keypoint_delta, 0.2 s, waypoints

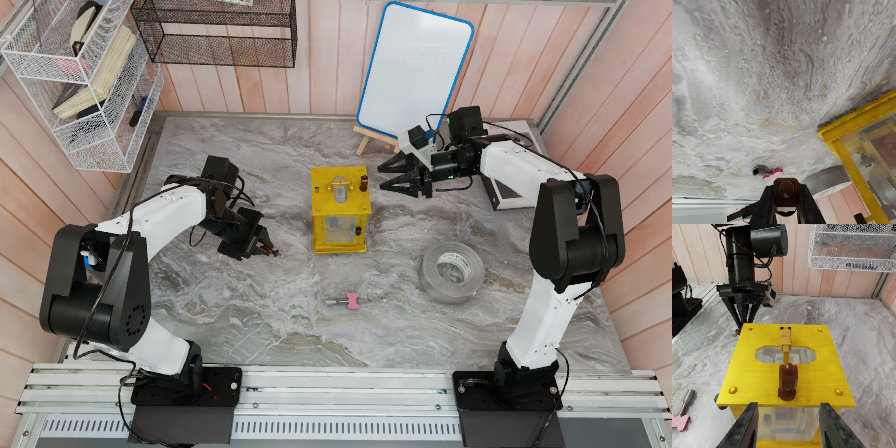R 114 637 522, -97 25 -4, -5 -3 100, 37. L -131 752 416, 50 87 6, 39 -28 88, 14. Camera 839, 2 84 54, 100 -2 0

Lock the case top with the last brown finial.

R500500500500500495500500504 L495464520531477476531480516
